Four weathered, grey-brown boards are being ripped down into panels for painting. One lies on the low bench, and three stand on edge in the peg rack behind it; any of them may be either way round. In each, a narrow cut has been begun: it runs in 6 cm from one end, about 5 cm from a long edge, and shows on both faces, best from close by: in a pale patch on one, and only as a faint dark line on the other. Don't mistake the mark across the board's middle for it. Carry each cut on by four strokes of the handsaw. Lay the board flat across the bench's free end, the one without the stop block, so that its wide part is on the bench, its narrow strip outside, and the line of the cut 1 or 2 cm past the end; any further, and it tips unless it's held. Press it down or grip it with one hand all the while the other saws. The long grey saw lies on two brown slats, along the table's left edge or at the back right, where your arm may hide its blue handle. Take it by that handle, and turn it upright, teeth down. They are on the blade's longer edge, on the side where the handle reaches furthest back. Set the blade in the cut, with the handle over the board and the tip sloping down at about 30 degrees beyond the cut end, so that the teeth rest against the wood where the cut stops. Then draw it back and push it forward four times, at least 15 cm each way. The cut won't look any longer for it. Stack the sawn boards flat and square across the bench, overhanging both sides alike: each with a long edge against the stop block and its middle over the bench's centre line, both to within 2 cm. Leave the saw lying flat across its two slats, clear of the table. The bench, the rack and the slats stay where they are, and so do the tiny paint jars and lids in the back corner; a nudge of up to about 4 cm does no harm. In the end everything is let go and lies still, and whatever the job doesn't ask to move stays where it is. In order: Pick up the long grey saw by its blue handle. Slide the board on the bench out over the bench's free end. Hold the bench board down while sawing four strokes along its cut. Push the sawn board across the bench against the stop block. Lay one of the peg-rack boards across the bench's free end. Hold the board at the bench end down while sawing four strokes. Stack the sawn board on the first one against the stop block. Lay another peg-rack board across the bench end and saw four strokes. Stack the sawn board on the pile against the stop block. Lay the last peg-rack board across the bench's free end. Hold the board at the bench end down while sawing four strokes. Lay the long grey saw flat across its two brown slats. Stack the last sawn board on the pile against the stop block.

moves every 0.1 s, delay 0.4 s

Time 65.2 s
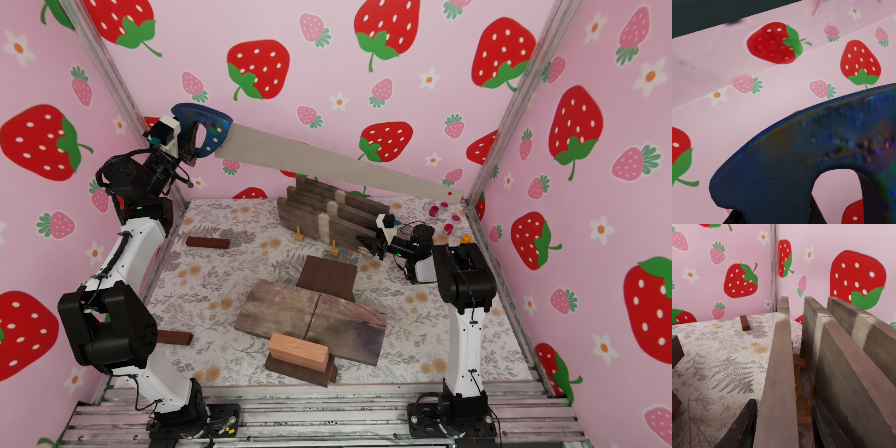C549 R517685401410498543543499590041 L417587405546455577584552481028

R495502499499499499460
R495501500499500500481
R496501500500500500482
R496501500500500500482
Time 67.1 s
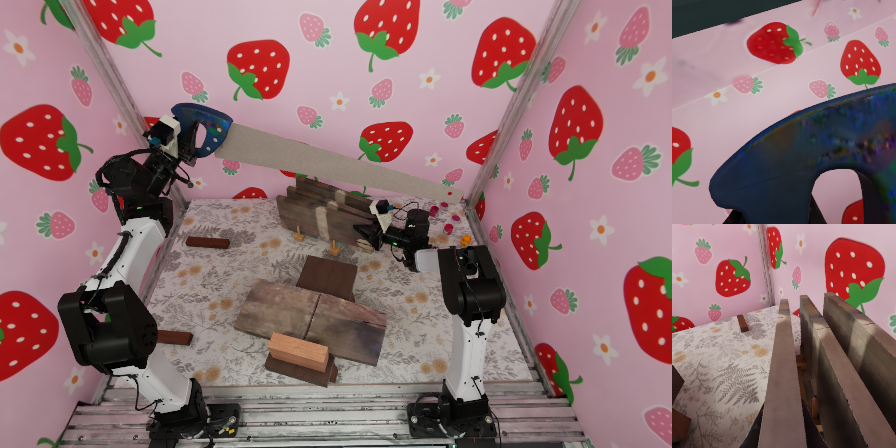C549 R514678403412508546547509588019 L417587405546455577584552481028

R504425488530497504490
R502447492526498503490
R499462495523499502490
R499473499519501501490
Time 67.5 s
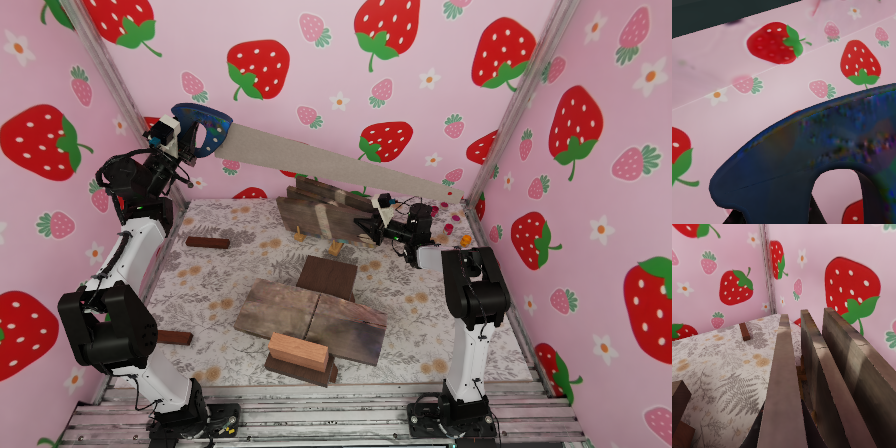C549 R514669403411504545545507589019 L417587405546455577584552481028

R500480501515503501490
R501483503513504501490
R502485504511505501490
R502488504509505501490
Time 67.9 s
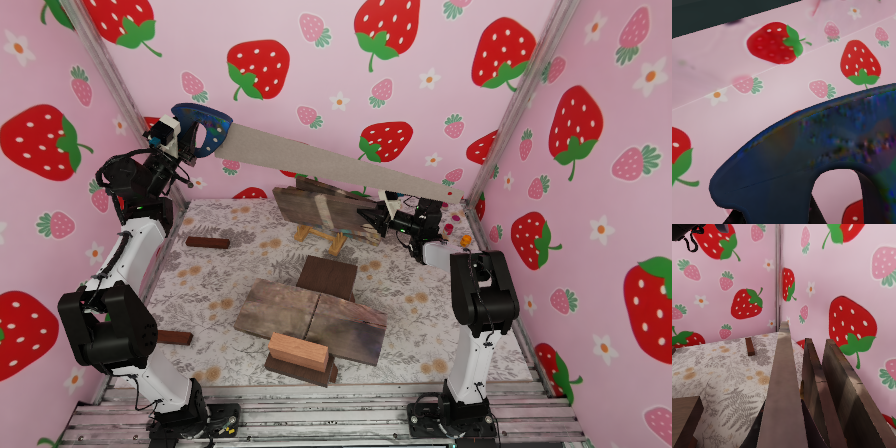C549 R515657400409496540540497591019 L417587405546455577584552481028

R502491504507504500490
R501494503505503500490
R501496502503502500490
R500496501
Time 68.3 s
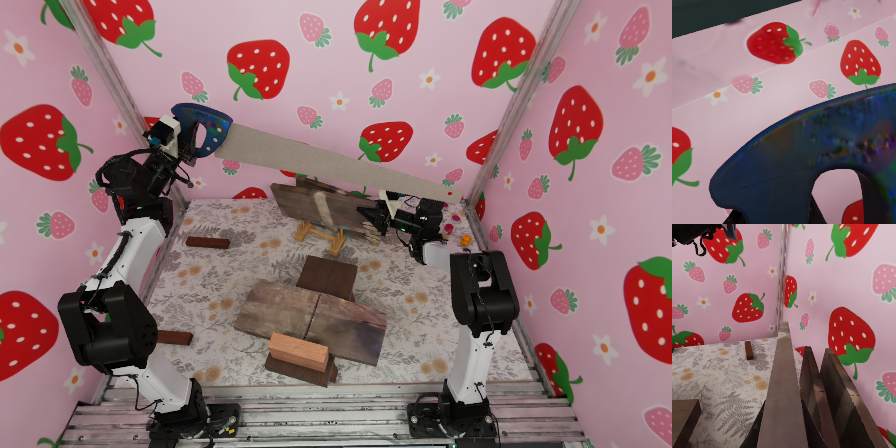C549 R515654400408493540540491591019 L417587405546455577584552481028

R500497499
R499497499
R500497499
R500497499
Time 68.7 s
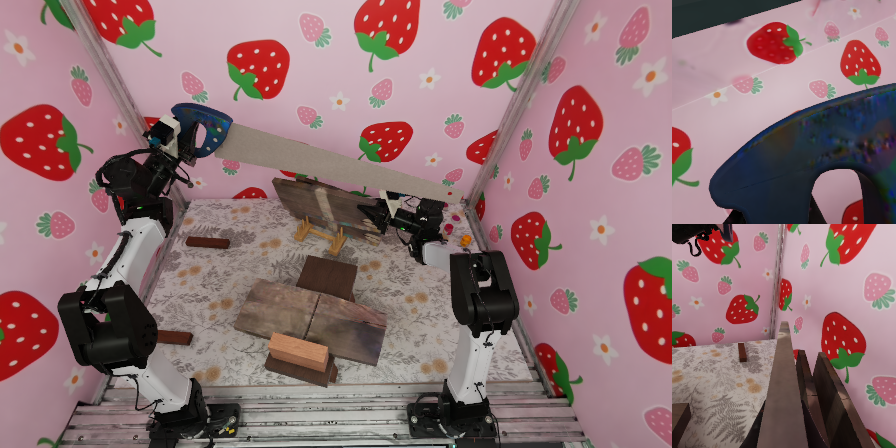C549 R515653401410491542543488590019 L417587405546455577584552481028

R500497499
R500497499
R500497499
R500497499
R501490487512498494490
R502483475521496487490
R503481462529494482490
R504486455533492480490
R503504454533490480490
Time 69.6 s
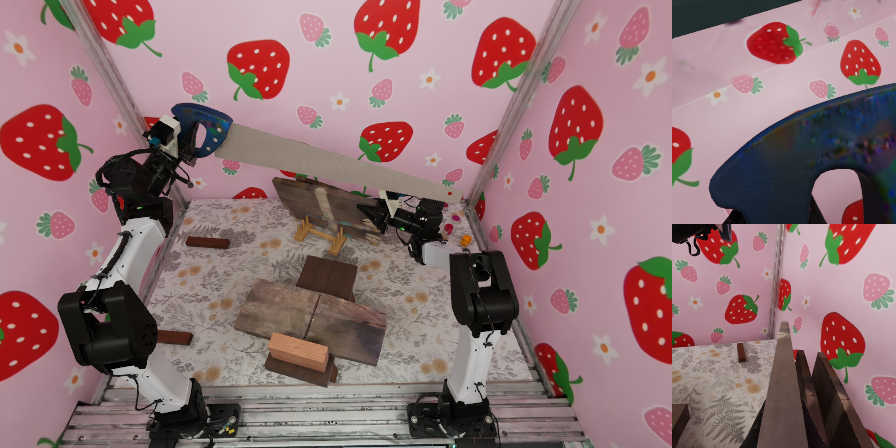C549 R515653401410491542543487589019 L417587405546455577584552481028

R503522459531491480490
R504537463530491481490 L500500501502498503490
R505544466530492482490
R505547467532492483490
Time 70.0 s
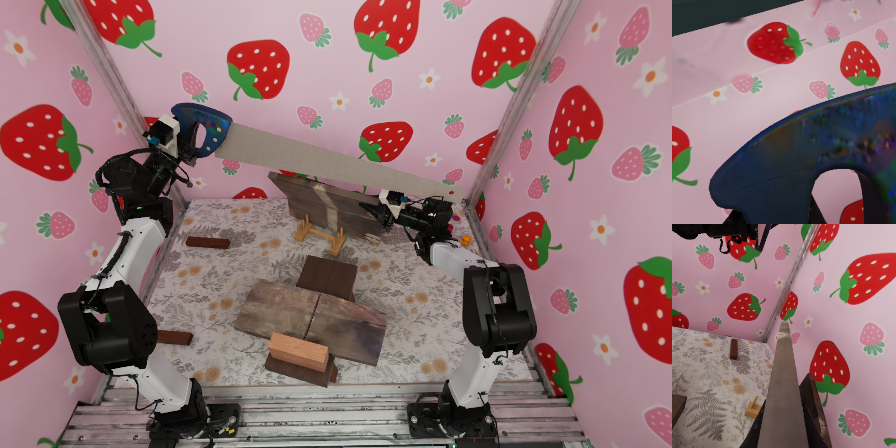C549 R515641391407492536536454581019 L417587405546455577584550479028

R506546466534491485490
R505548463535490487490
R505551460536489488490
R504556456536487490490
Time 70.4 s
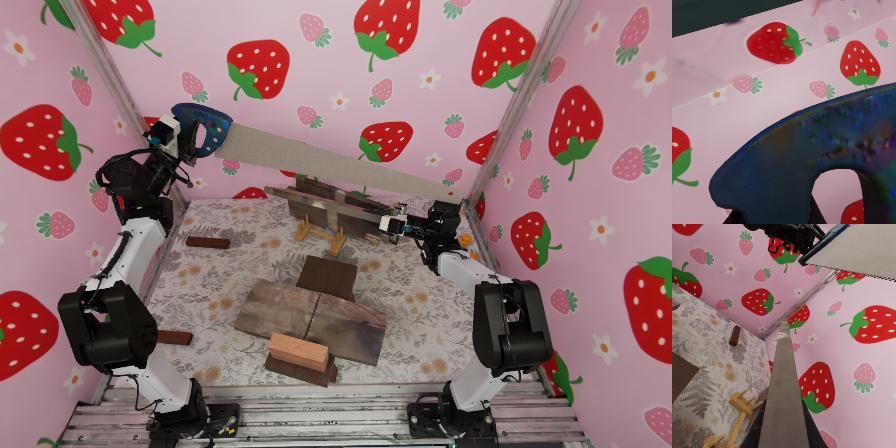C549 R516644379404496527520424562019 L417587405546455577583552481028

R504557452536486491490
R504551450532485494490
R504546449527484496490
R504538449519483498490
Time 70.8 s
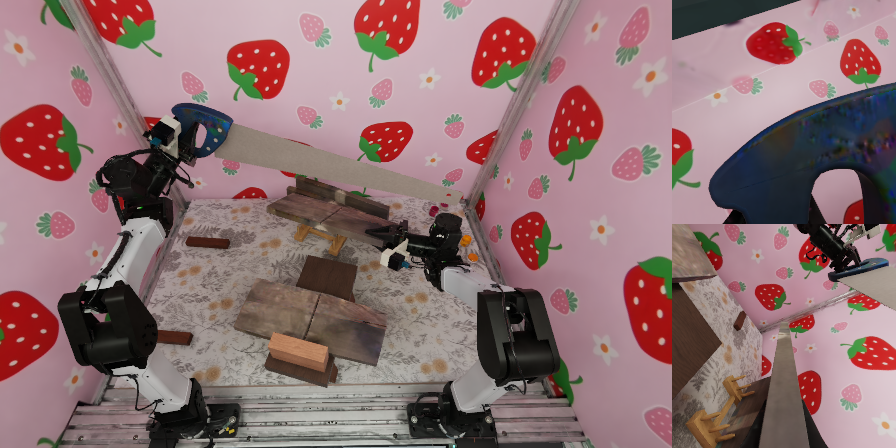C549 R517655370403501524508407536019 L417587405546455577583553481028

R503534449513483500490
R503526458508485501490
R502521467504486502490
R501516475501488502490 L500498499
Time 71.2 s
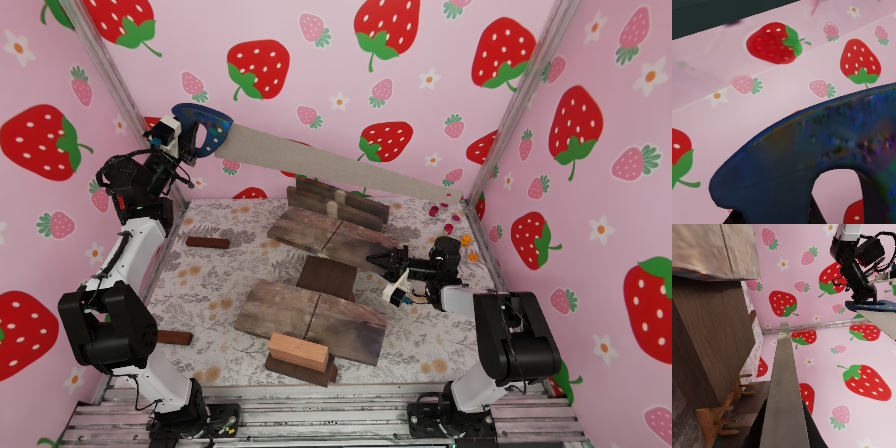C549 R518668359402503519499401512019 L417587405546455577583553481028

R502515479500489501490
R502519480497490501490
R502521480494490501490
R501520481492491501490
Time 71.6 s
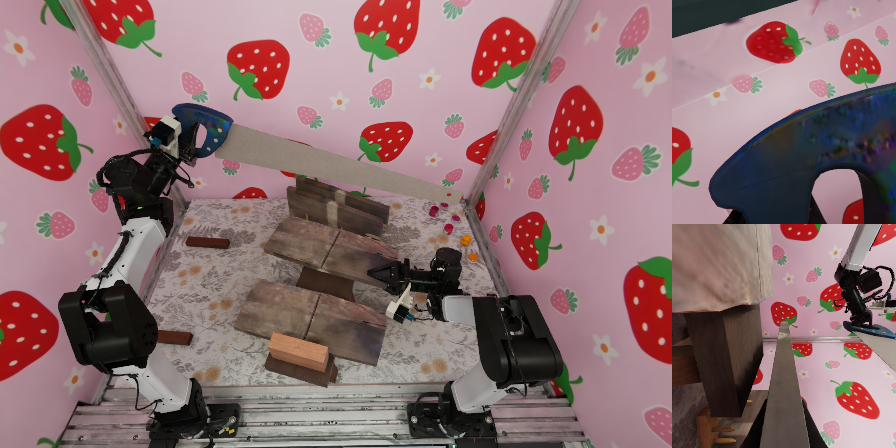C549 R519671353401502514498400501019 L417587405546455577583552481028

R500518484492492501490
R499513488493493501490
R499508492495495501490
R499503495497497500490
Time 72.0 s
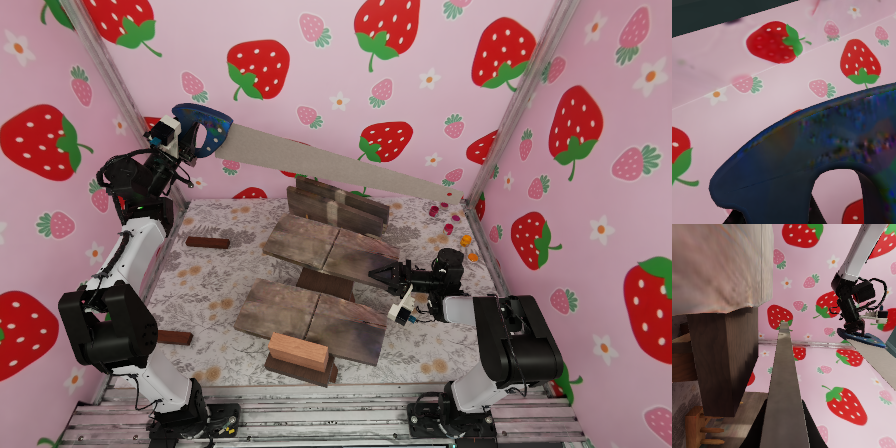C549 R519671351401501511498400496019 L417587405546455577583552481028

R500501497
R500500497
R500497498
R500494499
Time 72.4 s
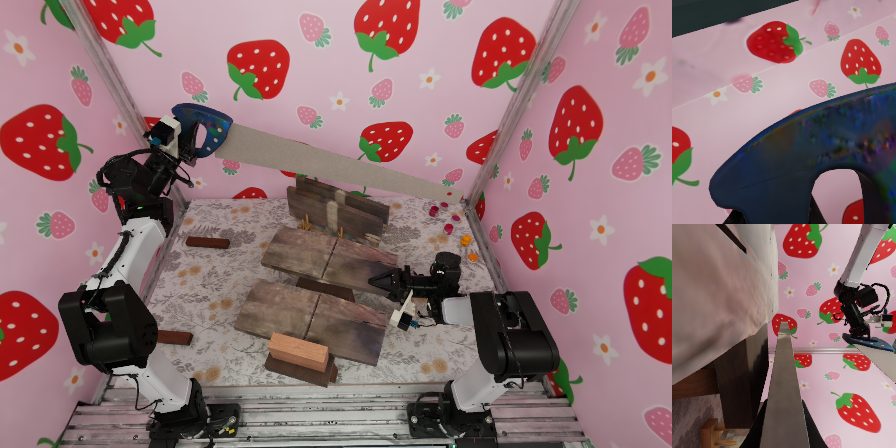C549 R519675349400501506499400501019 L417587405546455577583552481028

R500493499
R500492500503499501490
R500492500503499501490
R500493500503499501490
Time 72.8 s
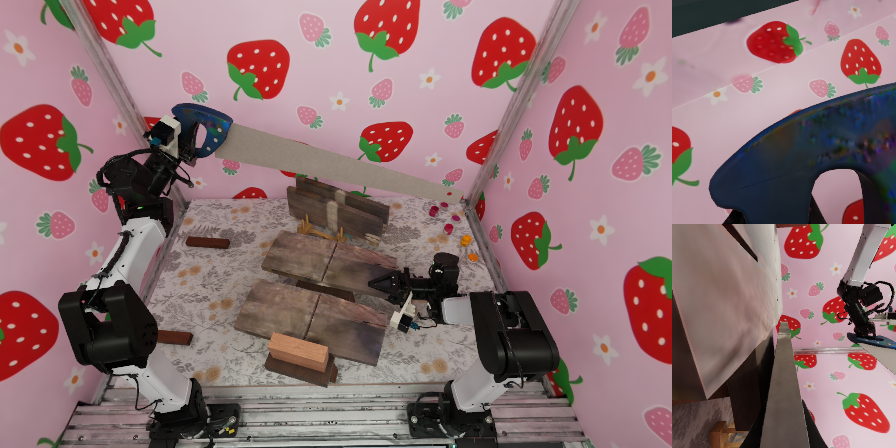C549 R519677348400502506498400505019 L417587405545455577583552481028

R500494500
R500496499
R500498499
R500499498
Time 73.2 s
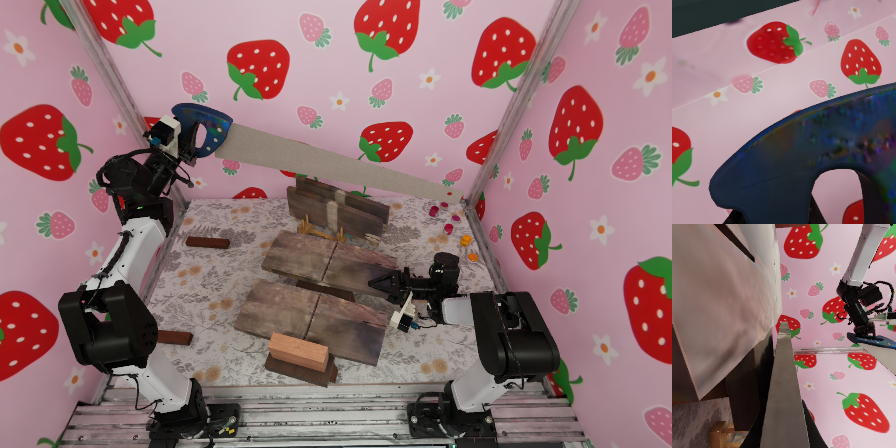C549 R519676348400502506498400505019 L417587405546455577583552481028

R500500498
R500501498
R500501498
R500502498
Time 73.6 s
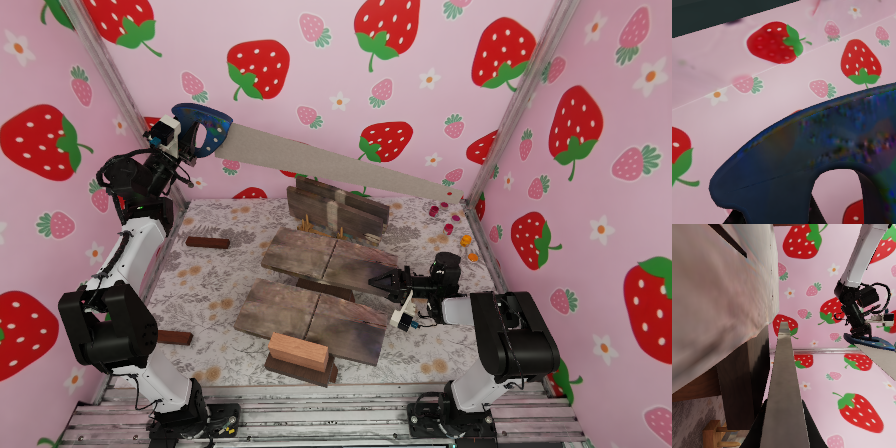C549 R519675348400501506499400502019 L417587405546455577583552481028

R500502498
R500502498
R500502497
R499507496
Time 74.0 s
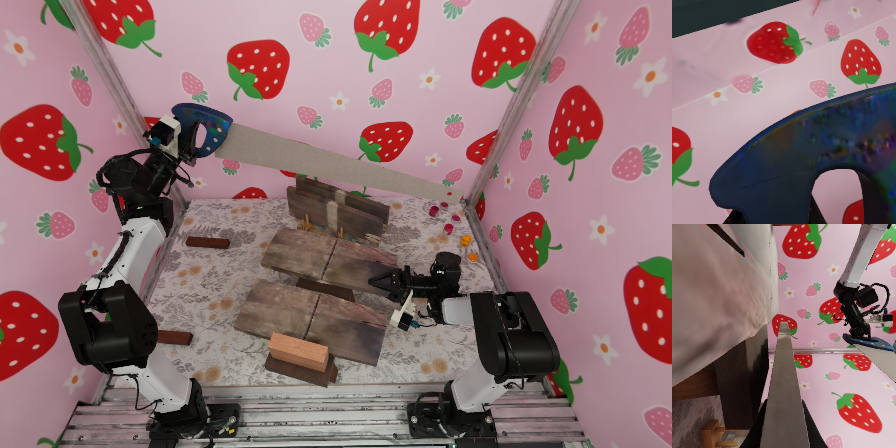C549 R519674348400501506499400502019 L417587405545455577583552481028

R498512495
R497518494499498500490
R497524492497497500490
R496526491496498500490
R496526491497498500490
R497519491
R497512493
R497508493
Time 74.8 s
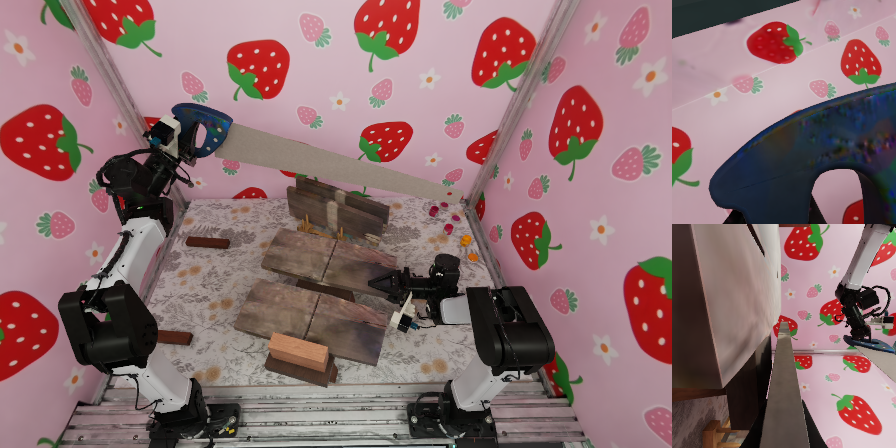C549 R519677348400501505499400501019 L417587405545455577583552481028

R497508493497498500490
R497509493496498500540
R497509493496498500540
R497511494492499500540
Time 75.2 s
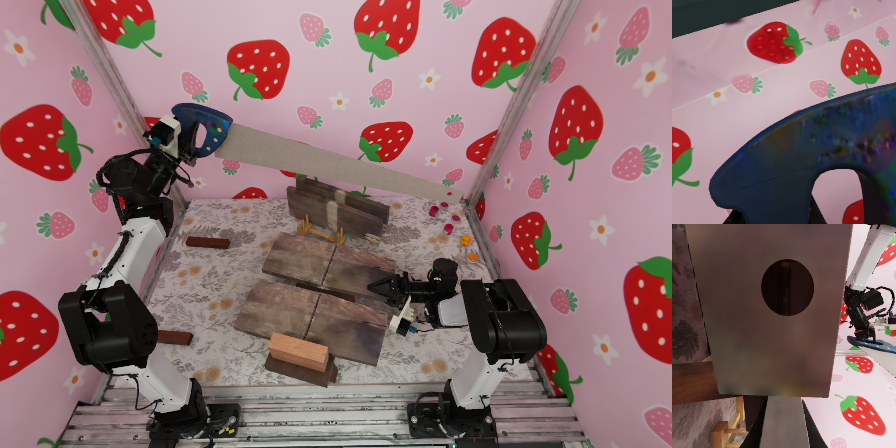C549 R519681348400501505499400500019 L417587405545455577583552481028

R498517498483502499512
R499520502479505499507
R500521504478506498500
R500519506480506498500
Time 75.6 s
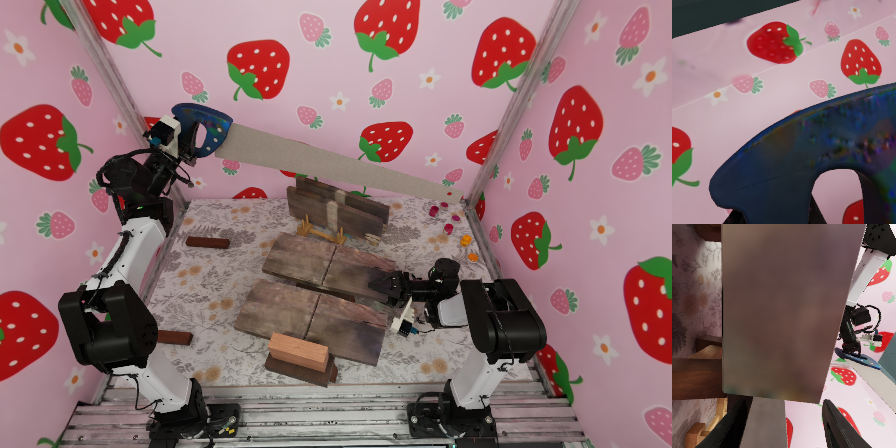C549 R519678346400500501500401485059 L417587405545455577583552481028

R500514508483507498500
R500511508488507498500
R500508509492507498500
R500506508495506498500
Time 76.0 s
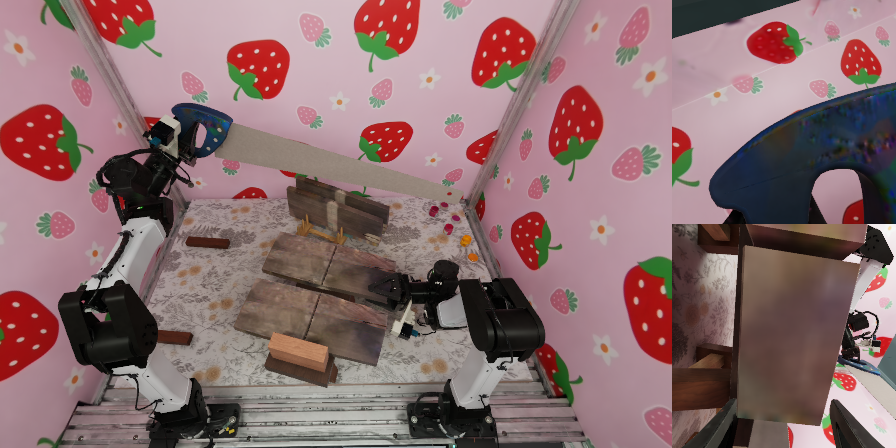C549 R518679344400499498501401489068 L417587405545455577583552481028

R508502505498510499492
R515498501500513499492
R521494498502515500487
R525488501504517500492
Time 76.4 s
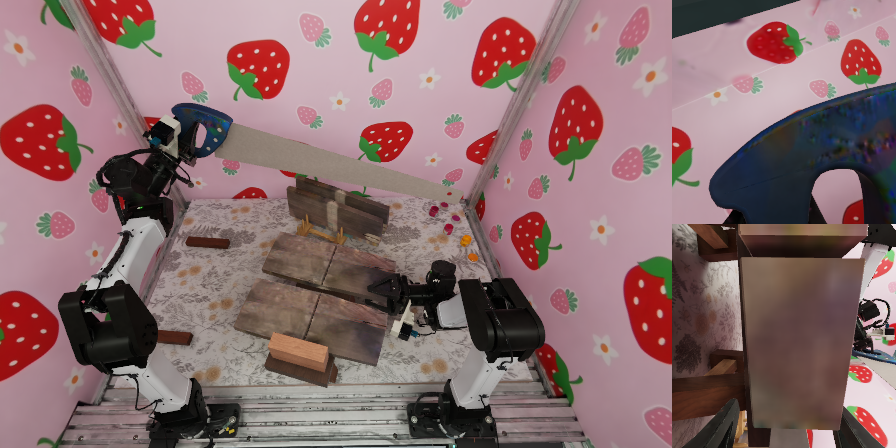C549 R518682345400500500500400500068 L417587405545455577583552481028

R518488503505512500495
R510489504505507500500
R504492505505503500500
R503494504503502500500
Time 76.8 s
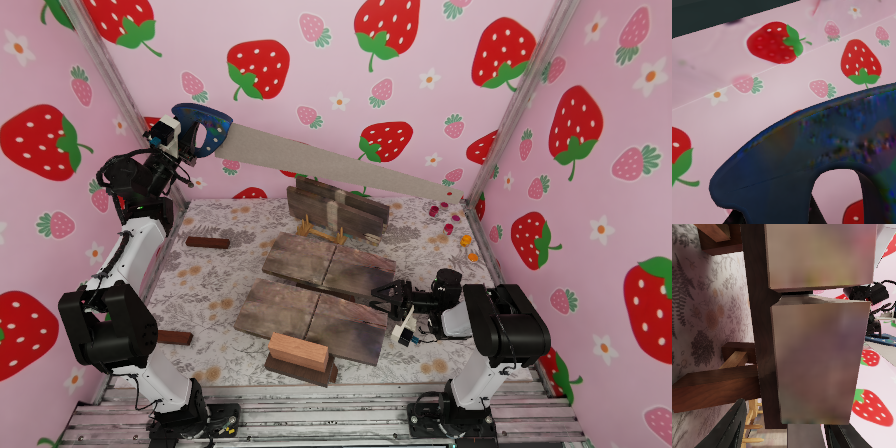C549 R522684343401502511499400506055 L417587405546455577583552481028

R503495503503502500500
R503495503502502500500
R503496503
R502496502
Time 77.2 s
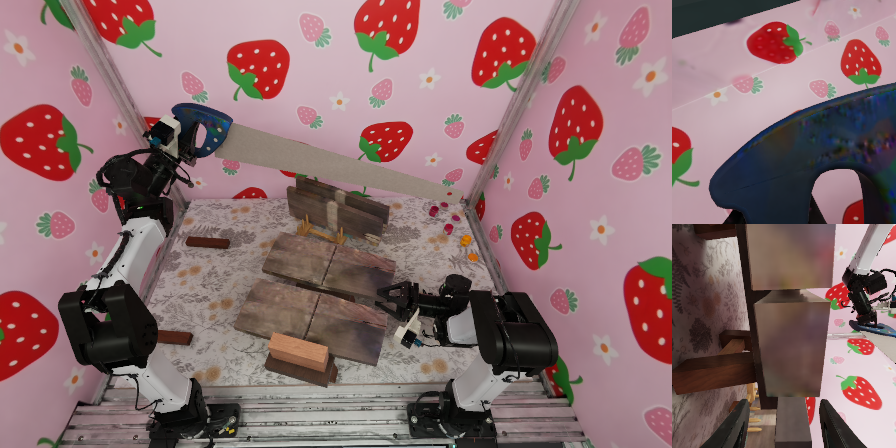C549 R525683343402502518499400504053 L417587405546455577583552481028

R501497501
R501498500
hold
hold
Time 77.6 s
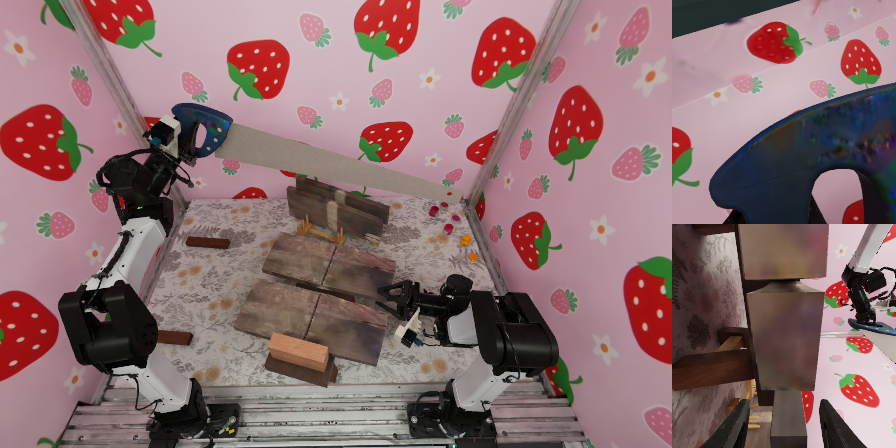C549 R525682344402501519499400503053 L417587405546455577583552481028

hold
hold
R499501505500504500500
R498501511500508500500
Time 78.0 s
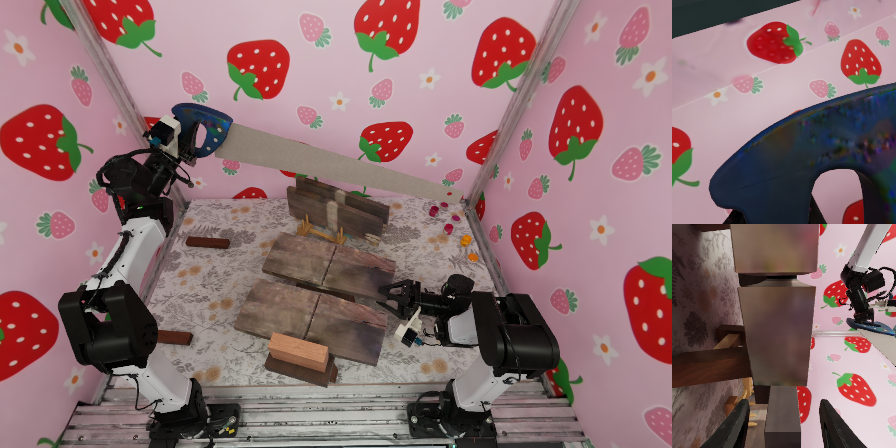C549 R526681344402501520499400502053 L417587405546455577583552481028

R498501510500507500500
R498503507499505500500
R497504503
R497505501
R497505500498500500460
R497505500498499500460
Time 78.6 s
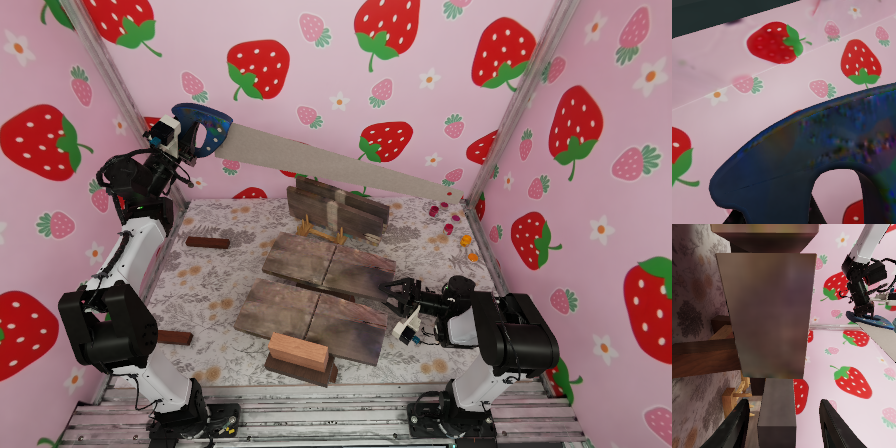C549 R526680346403501526499400500053 L417587405546455577583552481028

R497504499498499500466
R498501500500499500482
R498501499499499500482
R498501499499499500482
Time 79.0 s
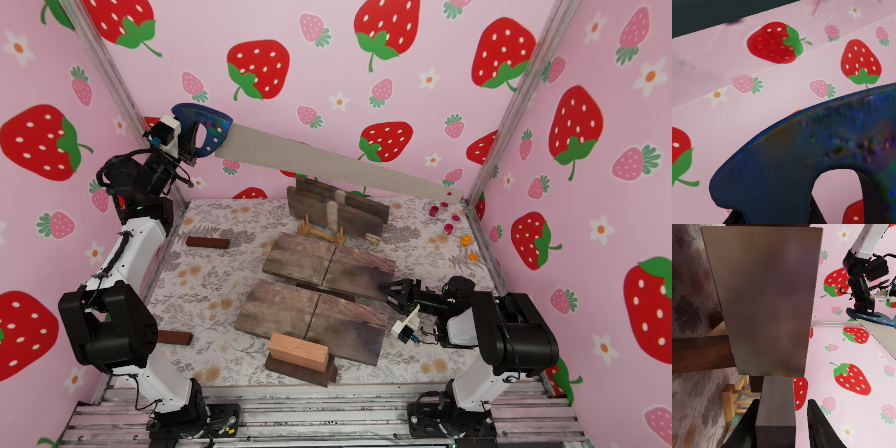C549 R526681347404501528499400500027 L417587405546455577583552481028

R498483501509498499490
R499465504519497499490
R500471512513496499490
R503478519508495500490
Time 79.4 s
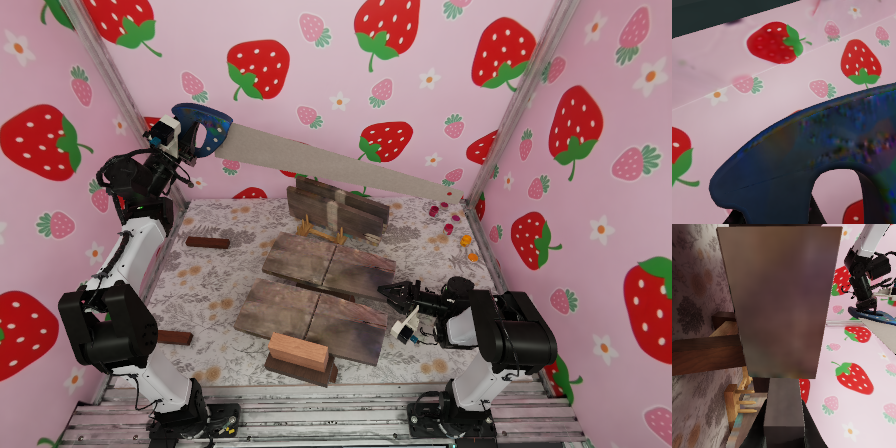C549 R526681347404501528499400501019 L417587405546455577583552481028

R503480517509496499490
R504481511512497499490
R504482507513499499490
R504482505513500499490
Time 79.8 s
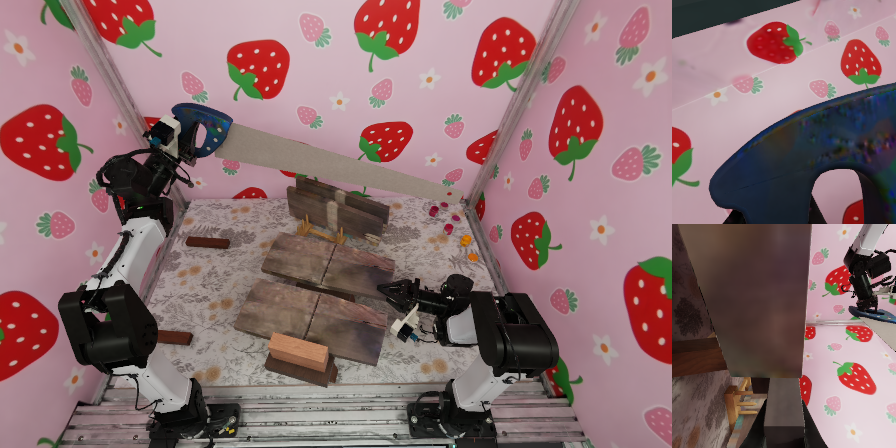C549 R525680348404502526499400504019 L417587405546455577583552481028

R504482505513500499490
R504482505513500499490
R504483505513500499490
R503483504513499499490
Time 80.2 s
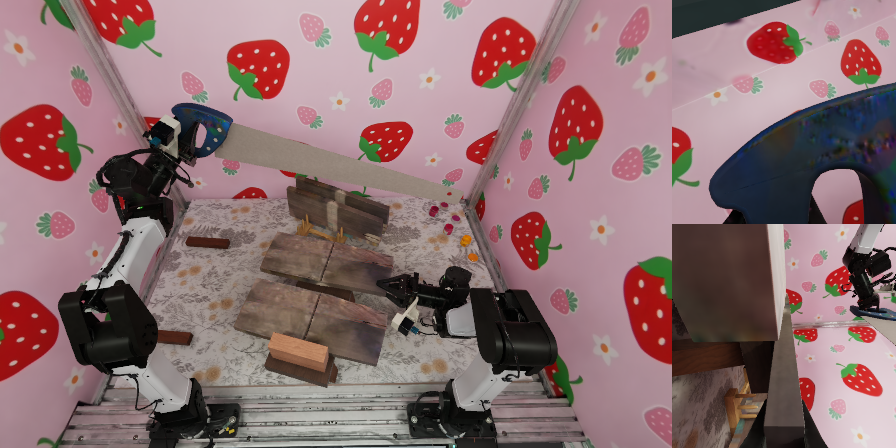C549 R525680350403502524500400506019 L417587405546455577583552481028

R502484503513499499490
R502484502513499499490
R501486500512499499490
R500488499511499499490
R500490498509499499490
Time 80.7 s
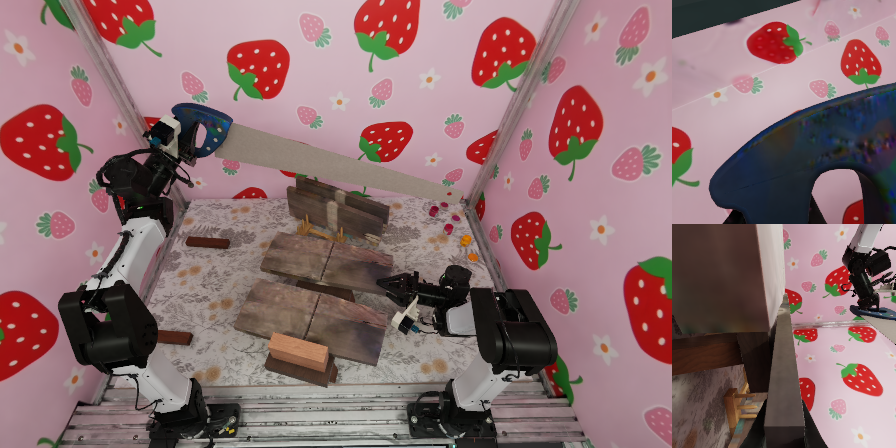C549 R525679351403502524500400506019 L417587405546455577583552481028

R500493498507499500490
R499496499504499500490
hold
R500503501
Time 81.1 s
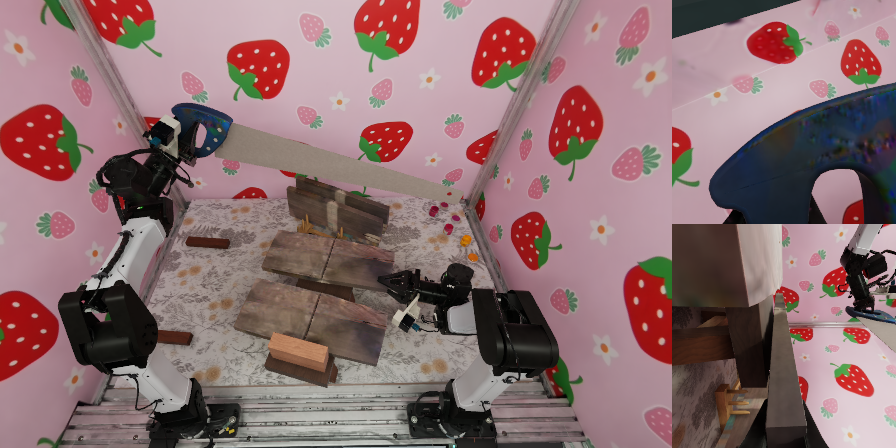C549 R526677352403501524499400500020 L417587405546455577583552481028

R500504503496502500490
R501504504496502500490
R501504504496503500490
R501504504496503500490
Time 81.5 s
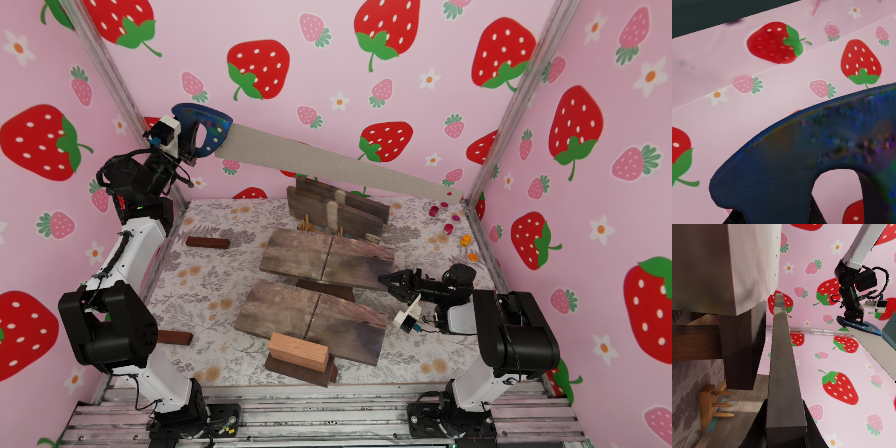C549 R526675351402499521499400492020 L417587405546455577583552481028

R500503504497502500490
R500502502
hold
hold
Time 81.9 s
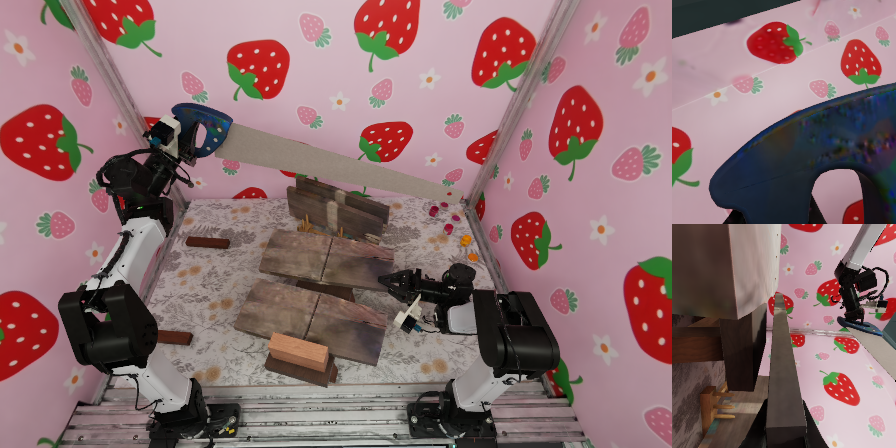C549 R526675351402500521499400493020 L417587405546455577583552481028

R499499498
R499498498
R499498498
R500502497500499500490 L497500504500501506490
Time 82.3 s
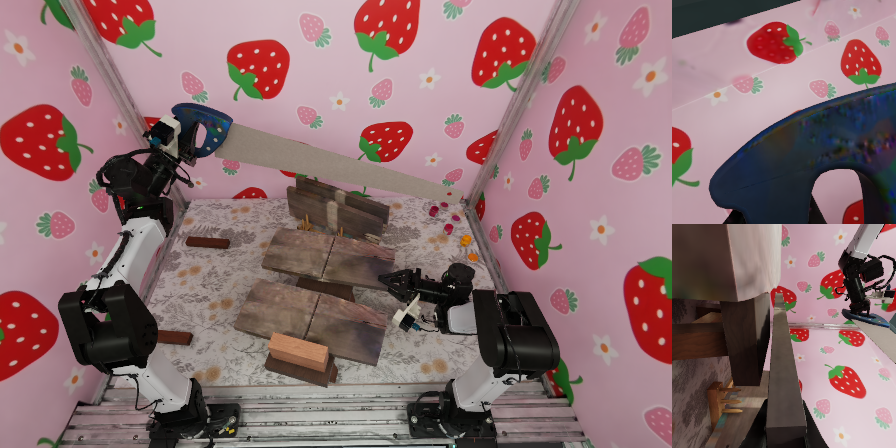C549 R526676352403501525499400497020 L417587405546455577583552481028

R500507497499499500490 L494500508500502511490
R500511496497499501490 L493502511500504516490
R500515495495499501490 L491512518498504518490
R500518495494499501490 L494525524494504518490
R500520494492499501490 L499532526492504516490
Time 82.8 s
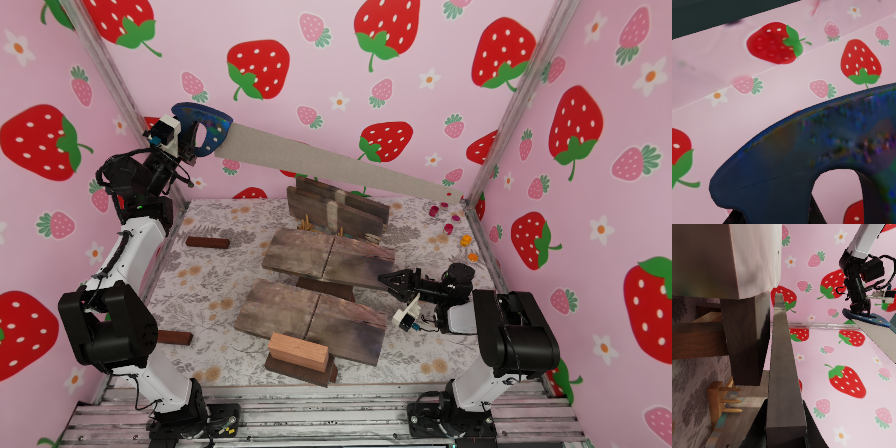C549 R526676352403501525498400496020 L418585405547455576582554482028

R500517493493499501490 L506530520492504514490
R500514493494499501490 L511524514494503513490
R500512492494499501490 L515519509496502512490
R500512492494499501490 L518515507497501511490
